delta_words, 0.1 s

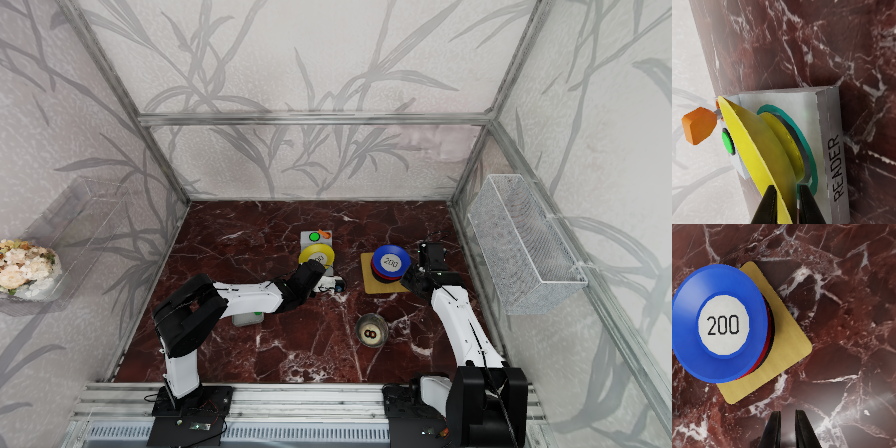R 228 784 402, 1 88 47, 82 27 -51, 12. L -83 850 479, 16 63 76, -14 77 -62, 13. Camera 905, -1 78 63, 100 1 0

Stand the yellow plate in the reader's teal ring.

R right 0 close 1 L left 6 down 10 near 4 tipnear 2 cw 1 tipleft 1 open 1
